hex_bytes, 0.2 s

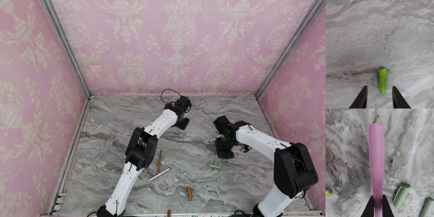R 307 847 388, -1 100 0, 2 0 -100, 10. L 120 853 580, 24 91 35, 84 -1 -55, 34. Camera 891, 1 78 63, 100 -2 0

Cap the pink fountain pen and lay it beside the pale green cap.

800803897800800800F4E7FD7FB83280480B805A4B
